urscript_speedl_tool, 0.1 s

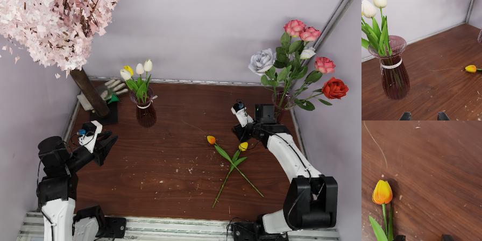R 251 813 468, -29 80 52, 87 -1 49, 28. L -227 668 350, 60 26 76, 78 0 -62, 25. Camera 959, 1 85 53, 100 -1 0

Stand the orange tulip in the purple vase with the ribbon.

speedl(in_tool([-0.006, -0.078, 0.057, 0.09, -0.45, -0.14]), a=5) # right
rq_move(177) # right
speedl(in_tool([0.000, 0.000, 0.000, 0.00, 0.00, 0.00]), a=5) # left
rq_move(185) # left
